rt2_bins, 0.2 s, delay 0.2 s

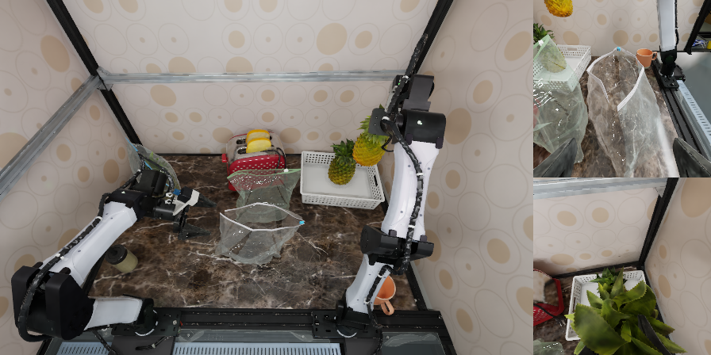R 443 -401 445, 79 -18 -59, -21 -98 2, 28. L 234 106 261, -2 -94 -34, -100 3 -1, 90. Camera -121 -71 878, 64 1 -77, 1 -100 -1

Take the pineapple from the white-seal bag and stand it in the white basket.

0 137 121 109 130 139 125 255 128 128 128 128 128 128 5
